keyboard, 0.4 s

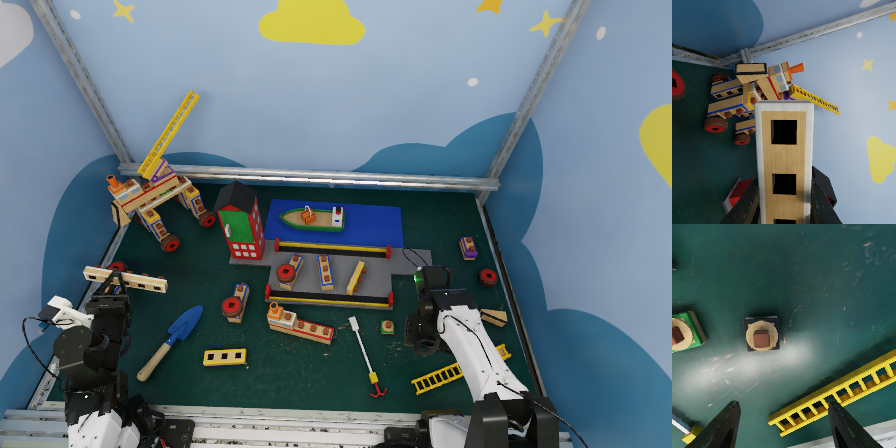R 240 828 313, 12 99 10, 97 -10 -22, 61. L -442 686 386, -19 -3 98, 25 -97 2, 31. Camera 901, 3 78 62, 100 -3 0

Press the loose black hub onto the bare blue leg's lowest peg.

R> d1 f12 w1 L> r1 x31
